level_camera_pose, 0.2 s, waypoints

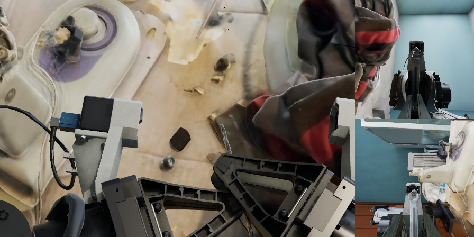R 40 617 197, -83 0 55, 1 100 2, 29. L 39 618 171, 95 3 30, 3 -100 1, 9. Camera 808, 0 93 37, 100 0 0
R510654299417500555501600502029 L510654293595503530503400501009

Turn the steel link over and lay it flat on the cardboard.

R512655302420500561500600501030 L510654293595503532503400500004
